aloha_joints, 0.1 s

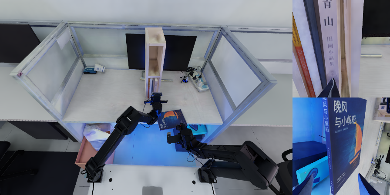R joints 37 73 9 26 20 -76, 266 -185 49, 79 16 -59, 58 12 80, 62. L joints -44 147 93 59 -46 3, 535 -37 108, 100 4 0, 4 -100 1, 0. Camera -124 45 863, 64 -2 -77, 0 -100 2
[-0.776, 2.565, 1.619, 1.024, -0.806, 0.044, 0.00, 0.652, 1.270, 0.156, 0.449, 0.346, -1.331, 0.71]

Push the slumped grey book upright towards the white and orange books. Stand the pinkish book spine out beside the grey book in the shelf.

[-0.745, 2.599, 1.700, 0.974, -0.777, 0.043, 0.00, 0.652, 1.270, 0.156, 0.449, 0.346, -1.331, 0.70]
